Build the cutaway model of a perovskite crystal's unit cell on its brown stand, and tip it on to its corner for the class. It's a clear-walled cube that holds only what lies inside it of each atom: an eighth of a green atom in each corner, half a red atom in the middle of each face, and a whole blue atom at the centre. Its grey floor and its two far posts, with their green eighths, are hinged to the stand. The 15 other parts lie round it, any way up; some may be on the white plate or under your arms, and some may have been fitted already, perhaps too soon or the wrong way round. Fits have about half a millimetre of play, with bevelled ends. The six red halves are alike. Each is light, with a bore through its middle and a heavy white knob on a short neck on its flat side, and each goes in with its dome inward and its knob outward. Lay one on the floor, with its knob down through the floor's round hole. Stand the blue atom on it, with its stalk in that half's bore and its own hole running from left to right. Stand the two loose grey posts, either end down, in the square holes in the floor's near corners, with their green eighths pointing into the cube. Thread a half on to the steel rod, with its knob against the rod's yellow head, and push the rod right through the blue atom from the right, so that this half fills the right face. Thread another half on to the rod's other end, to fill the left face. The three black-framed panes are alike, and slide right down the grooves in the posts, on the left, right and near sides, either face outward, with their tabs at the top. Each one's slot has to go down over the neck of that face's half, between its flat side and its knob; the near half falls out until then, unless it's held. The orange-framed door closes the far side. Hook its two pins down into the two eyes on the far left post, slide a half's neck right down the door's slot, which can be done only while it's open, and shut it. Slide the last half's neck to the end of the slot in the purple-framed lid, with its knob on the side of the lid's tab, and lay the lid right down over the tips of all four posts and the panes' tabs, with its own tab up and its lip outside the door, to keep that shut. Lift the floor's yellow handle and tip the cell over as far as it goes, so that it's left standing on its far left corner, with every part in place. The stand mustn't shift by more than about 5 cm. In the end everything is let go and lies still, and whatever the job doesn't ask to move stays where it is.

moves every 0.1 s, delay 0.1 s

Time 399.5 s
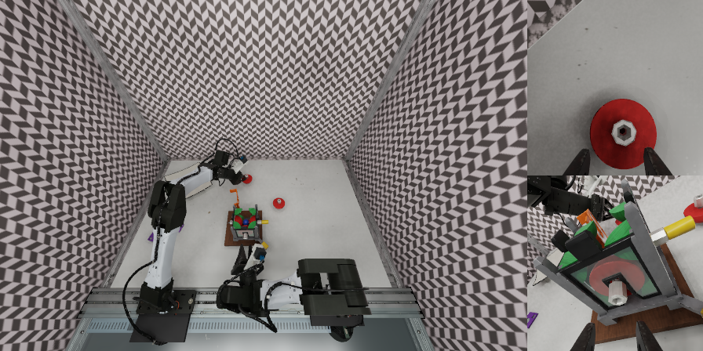C551 R482675304486520597587550503030 L473688401553572545563501422039

L509497502500502497500
L509495504501502497500
L509494505501502497500
L509493506501502497500
L510494505501502497500
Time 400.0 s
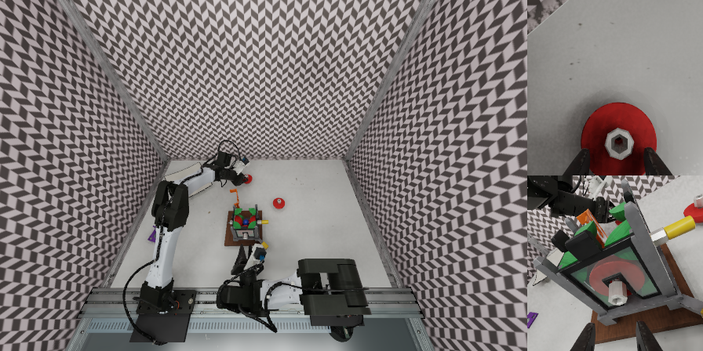C551 R482675304486520597587550503030 L474691401553572544563500422039

L510496504501502498500
L508495502501502498500
L507493502501502498500
L505492502
L504492502
